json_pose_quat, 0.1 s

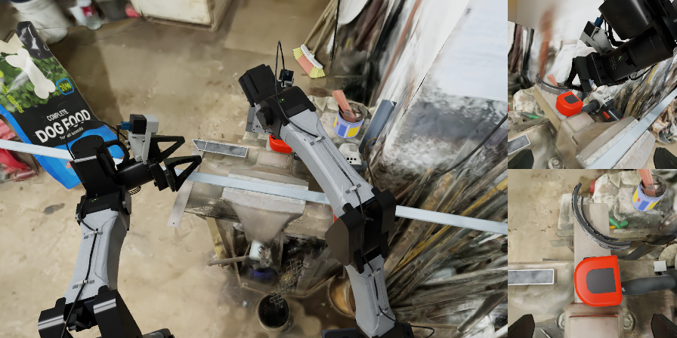R 490 -62 225, 54 -17 -82, -30 -95 0, 91. L 381 147 297, 45 -89 -9, -81 -45 38, 92. Camera -24 28 906, 50 -2 -87, -7 -100 -1
{"right": {"position": [0.490, -0.062, 0.225], "rotation": [0.044, 0.943, -0.147, 0.294], "gripper": 0.091}, "left": {"position": [0.381, 0.147, 0.297], "rotation": [0.457, 0.692, -0.256, 0.497], "gripper": 0.092}}

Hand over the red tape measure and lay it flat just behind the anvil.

{"done": true}
